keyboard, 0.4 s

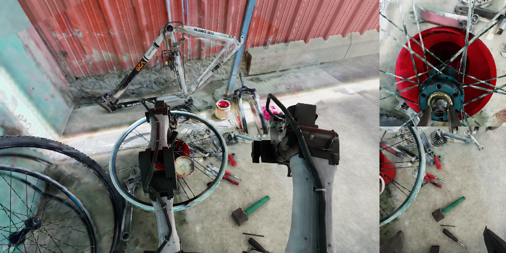R 241 501 335, 2 87 48, 100 1 -6, 92. L -127 697 549, 2 97 24, 92 8 -38, 17. Camera 924, -2 73 68, 100 3 0

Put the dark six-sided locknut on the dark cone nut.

L> f3 w1 x2
